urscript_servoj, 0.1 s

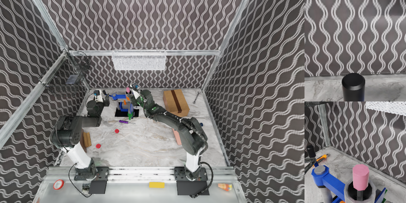R joints 41 106 79 18 0 0, 439 72 278, 75 64 -18, 65 -76 -1, 54. L joints 1 105 44 59 3 -1, 501 301 187, 100 -4 -5, -4 -100 1, 55. Camera -105 -61 883, 62 0 -79, 0 -100 1
servoj([0.7116, 1.8554, 1.3757, 0.3076, 0.0011, 0.0042]) # right
rq_move(107) # right
servoj([0.0091, 1.8295, 0.7651, 1.0219, 0.0576, -0.0148]) # left
rq_move(106) # left

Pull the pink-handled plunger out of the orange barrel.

servoj([0.7115, 1.8639, 1.3773, 0.3077, 0.0001, 0.0035]) # right
servoj([0.0233, 1.7556, 0.7099, 1.0585, 0.0626, -0.0157]) # left
rq_move(103) # left
